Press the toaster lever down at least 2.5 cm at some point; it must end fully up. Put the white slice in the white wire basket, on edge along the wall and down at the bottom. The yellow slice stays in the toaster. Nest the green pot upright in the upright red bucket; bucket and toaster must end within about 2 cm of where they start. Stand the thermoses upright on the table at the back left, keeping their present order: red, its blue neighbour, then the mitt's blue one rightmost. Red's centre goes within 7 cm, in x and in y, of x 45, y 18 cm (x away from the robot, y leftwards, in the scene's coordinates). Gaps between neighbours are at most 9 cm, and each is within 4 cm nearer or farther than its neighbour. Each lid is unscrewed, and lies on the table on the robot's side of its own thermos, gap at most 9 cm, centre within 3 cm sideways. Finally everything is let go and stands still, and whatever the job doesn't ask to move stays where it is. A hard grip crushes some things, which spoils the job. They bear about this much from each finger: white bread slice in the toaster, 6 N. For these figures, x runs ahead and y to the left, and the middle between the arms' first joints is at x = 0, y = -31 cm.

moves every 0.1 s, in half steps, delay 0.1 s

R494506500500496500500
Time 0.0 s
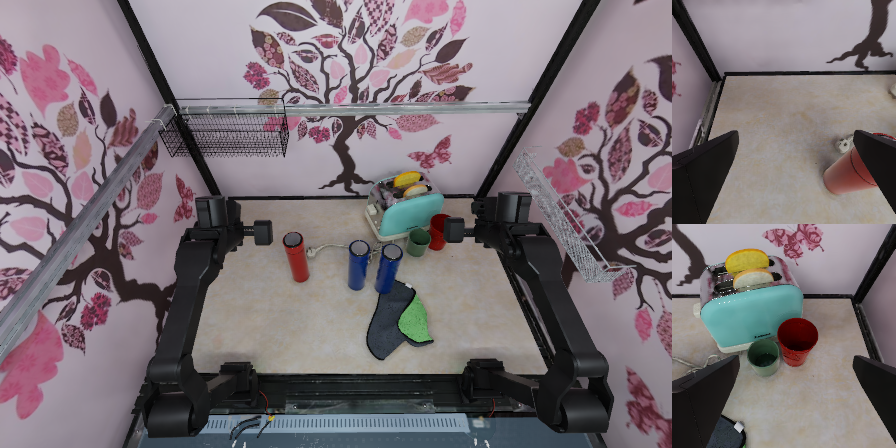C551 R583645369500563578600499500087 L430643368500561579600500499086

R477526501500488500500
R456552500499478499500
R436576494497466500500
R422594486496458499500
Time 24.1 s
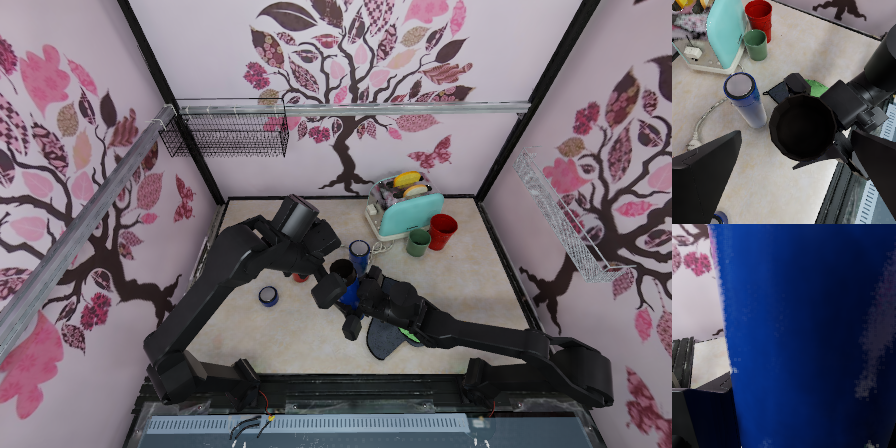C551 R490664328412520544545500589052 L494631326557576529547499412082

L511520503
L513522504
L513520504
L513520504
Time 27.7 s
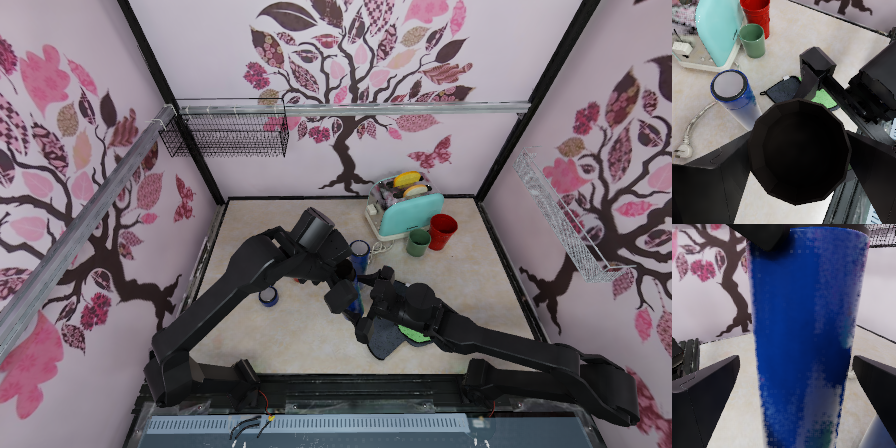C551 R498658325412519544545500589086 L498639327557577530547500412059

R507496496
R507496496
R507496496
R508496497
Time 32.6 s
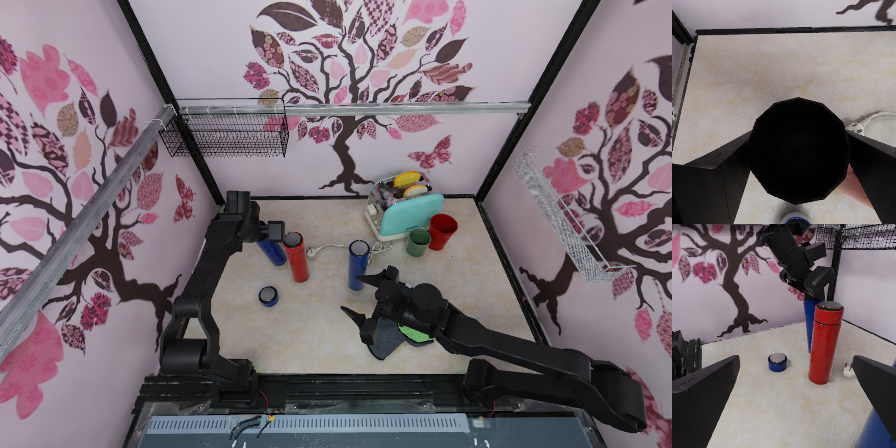C551 R500657324412519544545500589086 L433667382501577564600500497059

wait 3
L500510500
L500522500
L500528500
L500528500
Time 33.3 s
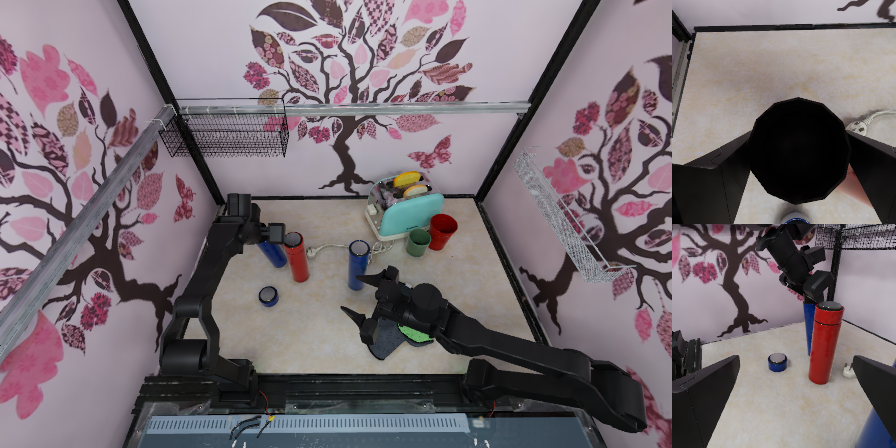C551 R500657324412519544545500589086 L433670381501577563600500497059

L500516500500498500517
L500506500500500500517
L500504500499500499514
hold
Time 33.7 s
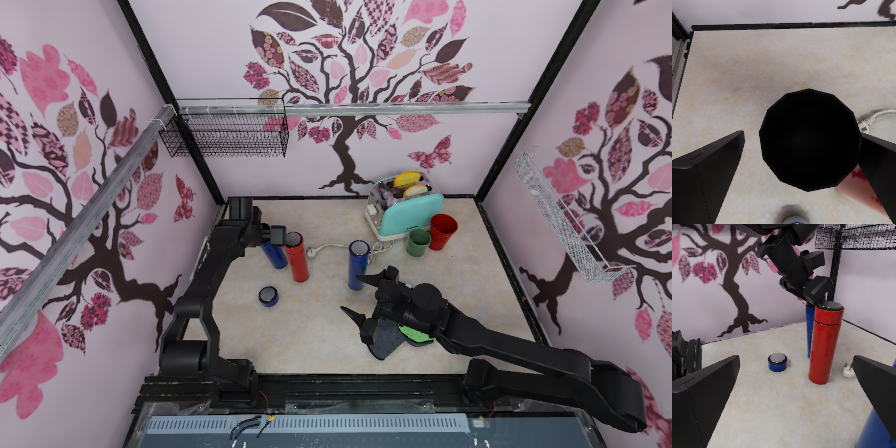C551 R500657324412519544545500589086 L433672381502577564600500497077

hold
hold
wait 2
L501464470
L500424439
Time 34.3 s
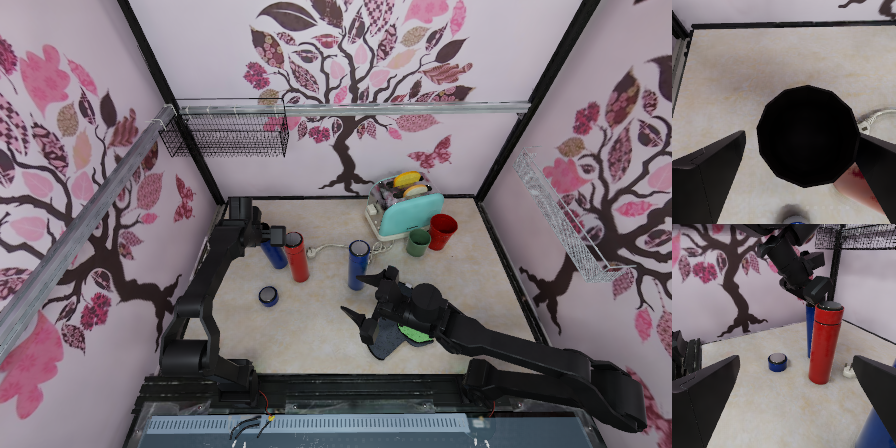C551 R500657324412519544545500589086 L433671381502577564600500497076

L498404426501500501505
L497406431501500501505
L498408432501500499509
L498410432500500500505
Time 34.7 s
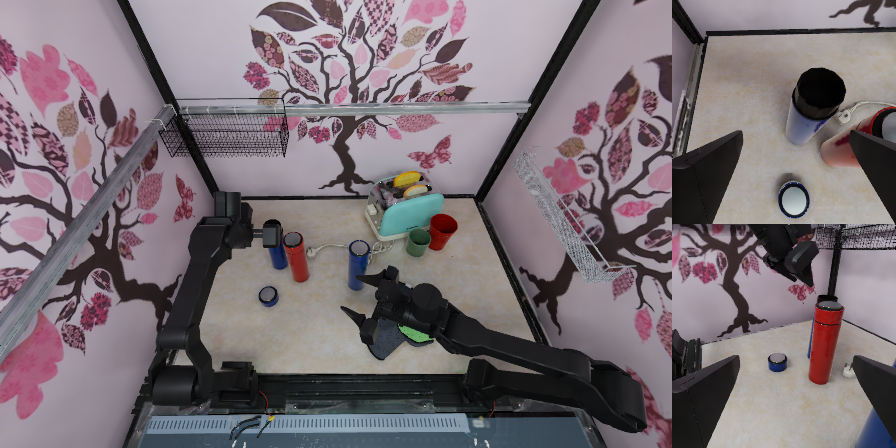C551 R500657324412519544545500589086 L433653368501577564600500497081

L500446459
L500482486
hold
hold
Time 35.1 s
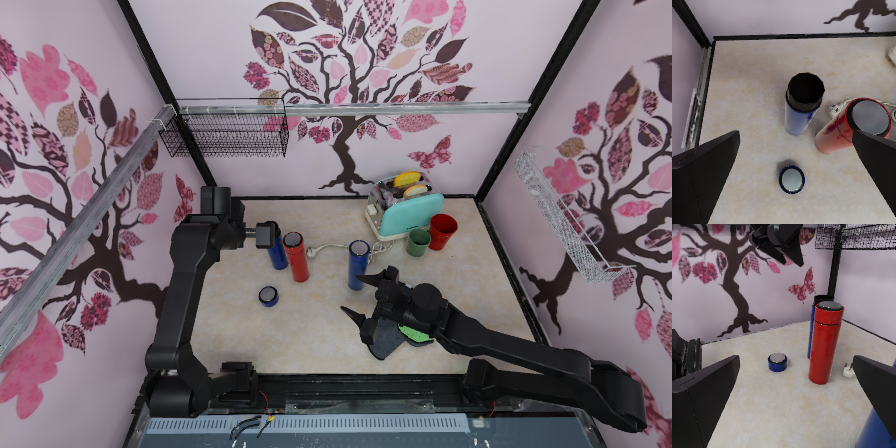C551 R500657324412519544545500589086 L433644361502577564600500497085

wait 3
R500518517496506499500
R504566556488526492500
R518624597481550482500
R542660615477568478500
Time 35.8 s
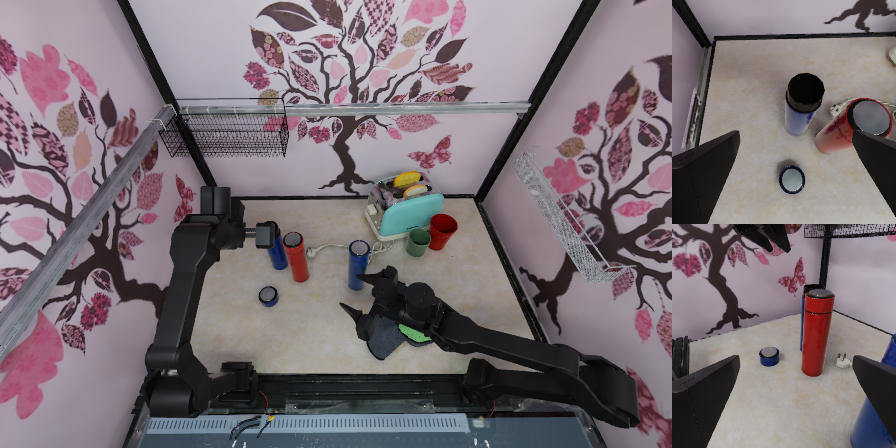C551 R501669334422527556559502581086 L433644361501577564600500497085

R568664606480572478500
R577642579485562481500
R559590545491540486500
R526538516497518494500
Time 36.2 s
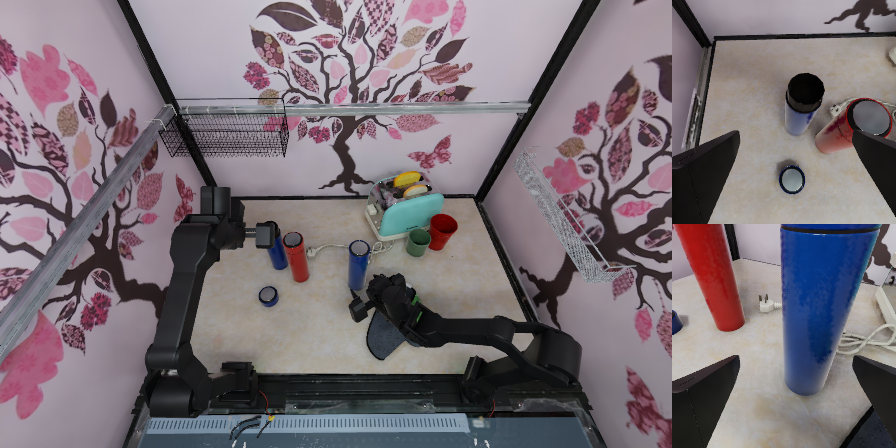C551 R513694349453542578586499552086 L433644361501577564600500497085

R506508503
hold
hold
hold
